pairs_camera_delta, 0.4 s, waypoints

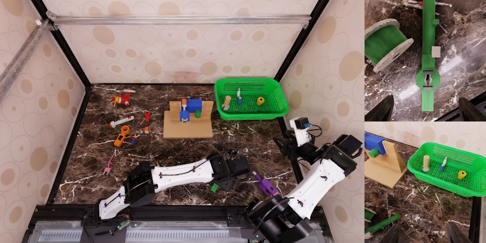R 383 57 732, -35 -41 84, 91 -36 20, 53. L 161 240 827, 18 35 92, 82 47 -34, 77. Camera 912, 0 -53 -85

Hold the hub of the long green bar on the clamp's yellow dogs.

R: position x=-4 y=-1 z=+0 rotation rx=+1.5 ry=-3.7 rz=+0.5 grip=+1 | L: position x=+2 y=+11 z=+10 rotation rx=-0.7 ry=-2.7 rz=+0.2 grip=-1
